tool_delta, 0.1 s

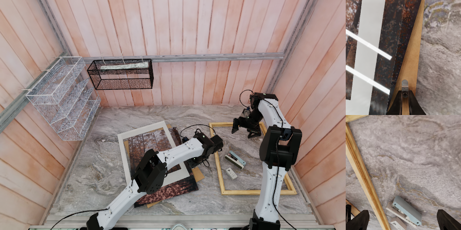R 335 731 558, -24 97 2, 96 24 -17, 87. L 74 814 449, -19 94 28, 84 1 54, 8. Camera 828, -2 72 70, 100 3 0

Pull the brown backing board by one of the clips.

R500500500500500500501 L499501501500500500515
